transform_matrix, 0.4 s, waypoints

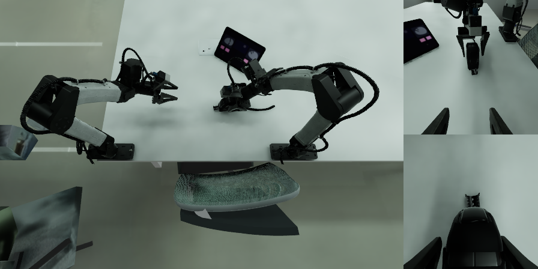R 219 -126 45, -9 63 -77, 99 13 -1, 68. L 226 115 130, 0 -94 -33, -100 -1 1, 48. Camera -205 2 856, 32 0 -95, 0 -100 0
right matrix: -0.092 0.991 -0.094 0.219 0.763 0.131 0.633 -0.126 0.640 -0.013 -0.769 0.045; gripper: 0.068
left matrix: 0.011 -1.000 0.004 0.226 -0.332 -0.007 -0.943 0.115 0.943 0.009 -0.332 0.130; gripper: 0.048

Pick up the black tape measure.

right matrix: -0.092 0.992 -0.091 0.219 0.767 0.129 0.629 -0.127 0.635 -0.012 -0.772 0.045; gripper: 0.007
left matrix: 0.011 -1.000 0.002 0.226 -0.332 -0.006 -0.943 0.115 0.943 0.009 -0.332 0.130; gripper: 0.047
